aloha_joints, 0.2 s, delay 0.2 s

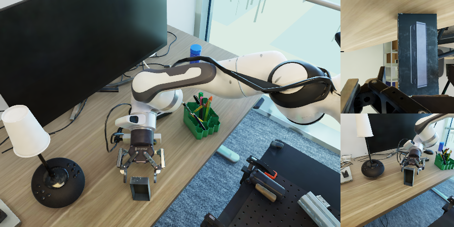R joints -28 84 51 -64 -1 89 -124, 561 212 80, -62 69 -37, -74 -67 0, 88. Camera 232 436 842, 44 -49 -75, -74 -67 0
[-0.495, 1.461, 0.892, -1.120, -0.024, 1.562, -2.160, 1.00]

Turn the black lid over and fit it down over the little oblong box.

[-0.498, 1.457, 0.891, -1.132, -0.024, 1.566, -2.159, 1.00]
